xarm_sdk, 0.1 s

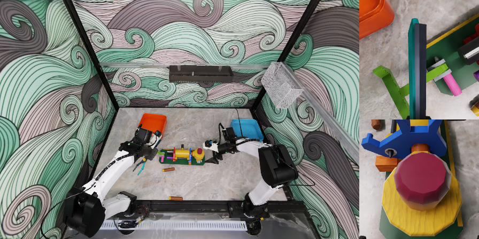R 286 -111 64, 3 76 -65, 100 -4 1, 94. L 270 207 137, 47 -17 -87, -53 -84 -12, 12. Camera -135 54 887, 65 0 -76, 1 -100 1
right.set_servo_cartesian([286.2, -111.3, 64.2, 179.5, -49.6, 88.2])
right.set_gripper_position(844)
left.set_servo_cartesian([270.4, 206.6, 136.6, -171.9, -28.9, -36.5])
left.set_gripper_position(104)

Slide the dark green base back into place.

right.set_servo_cartesian([286.4, -94.7, 45.9, 181.0, -49.4, 87.0])
right.set_gripper_position(849)
left.set_servo_cartesian([270.3, 206.3, 136.7, -171.9, -28.9, -36.4])
left.set_gripper_position(0)
